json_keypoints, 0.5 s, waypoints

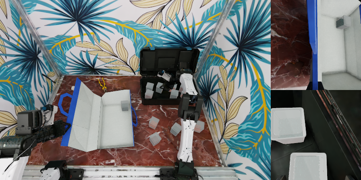R 582 -281 89, 39 53 -75, 89 -43 16, 73. L 177 248 245, 60 -34 -73, 7 -88 47, 5. Camera -111 -66 884, 62 -1 -78, 0 -100 1
{"right": {"points": [534.7, -344.7, 179.4, 540.2, -260.5, 82.2, 622.9, -300.5, 96.7]}, "left": {"points": [105.3, 288.6, 332.4, 177.5, 236.9, 250.9, 175.9, 258.6, 239.4]}}

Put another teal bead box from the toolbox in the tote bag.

{"right": {"points": [539.2, -340.2, 149.5, 543.5, -258.4, 52.0, 619.8, -294.5, 62.2]}, "left": {"points": [105.3, 288.8, 332.4, 177.4, 239.1, 249.7, 176.0, 256.7, 240.4]}}
